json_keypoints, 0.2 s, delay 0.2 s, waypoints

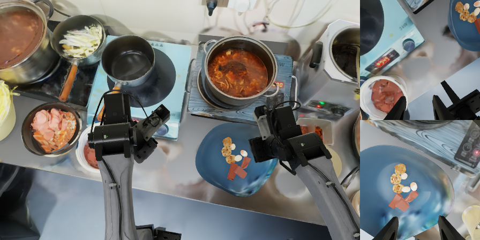R 333 -68 171, 25 12 -96, 44 -90 0, 57. L 271 267 240, 26 -18 -95, -59 -81 -1, 37. Camera 89 139 1018, 32 5 -95, 17 -99 0
{"right": {"points": [303.2, -83.1, 286.4, 316.1, -33.5, 171.3, 349.8, -102.8, 171.0]}, "left": {"points": [239.3, 288.4, 353.4, 254.2, 243.6, 239.4, 288.0, 290.0, 240.0]}}

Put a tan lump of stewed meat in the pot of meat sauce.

{"right": {"points": [329.7, -29.2, 251.3, 341.3, 18.0, 135.9, 377.0, -44.1, 136.4]}, "left": {"points": [233.3, 283.2, 363.7, 251.8, 234.5, 251.8, 285.1, 281.9, 251.6]}}
